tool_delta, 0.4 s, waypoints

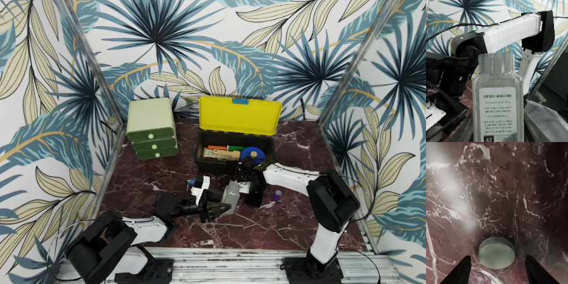R 181 880 370, -1 100 0, 29 0 96, 61. L 51 673 272, 99 -15 8, 1 -43 -91, 45. Camera 904, 1 79 61, 100 -1 0

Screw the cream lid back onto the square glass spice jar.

R499499514500500500501 L500500500500500500455
